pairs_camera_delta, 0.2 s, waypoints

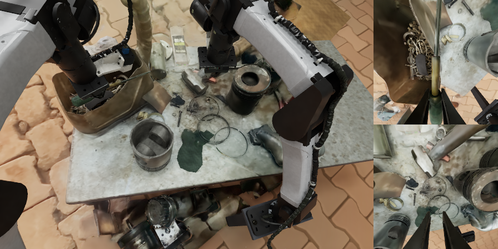R 79 -156 605, -3 31 95, 100 -6 5, 24. L -227 -84 496, -9 29 95, 56 80 -19, 22. Camera 623, 13 -48 -87

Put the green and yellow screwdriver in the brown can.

R: position x=-26 y=+17 z=+11 rotation rx=-2.2 ry=-1.0 rz=+2.6 grip=+1 | L: position x=-28 y=-11 z=-2 rotation rx=-0.4 ry=-2.1 rz=-5.0 grip=-22
